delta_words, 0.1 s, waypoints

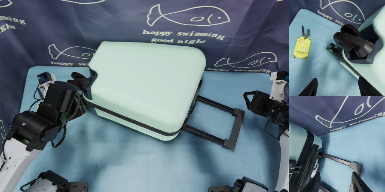R 361 878 375, -27 68 68, 89 45 -9, 53. L -230 812 328, -2 79 61, 92 -22 33, 65. Camera 1061, 0 92 40, 100 0 0

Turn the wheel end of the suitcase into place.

R up 1 tipaway 0 close 1 L up 10 away 5 tipnear 8 ccw 7 tipright 10 open 11
